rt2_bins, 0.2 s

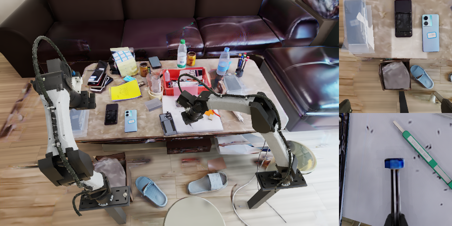R 346 -21 60, 34 10 -93, 29 -96 0, 8. L 270 445 313, 45 1 -89, 0 -100 -1, 93. Camera -296 152 901, 64 -7 -76, -10 -99 0

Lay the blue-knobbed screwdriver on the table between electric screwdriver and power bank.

0 128 128 127 128 128 128 255 128 128 128 128 128 128 0
